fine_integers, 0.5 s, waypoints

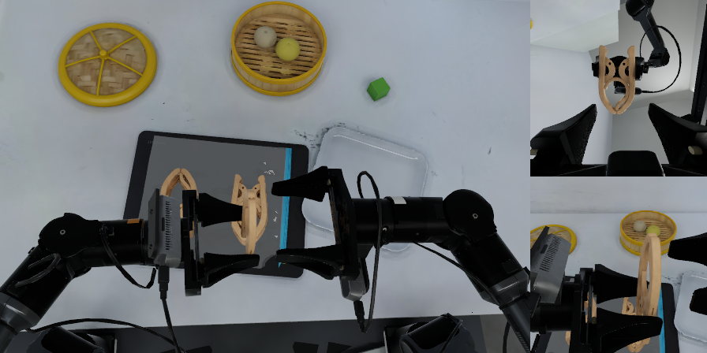R 144 -28 363, 1 100 6, -97 0 25, 84. L 139 17 309, 6 -99 -9, 95 8 -30, 64. Camera 3 26 901, 34 -6 -94, -3 -100 5
14366,-2825,36270,-10286,13459,14200,8447,13859,1650,30898,10527,15273,-13341,6372

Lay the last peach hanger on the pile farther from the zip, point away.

18122,-7201,32709,-9753,15014,11817,8580,19786,9238,23702,8252,21377,-10850,5768
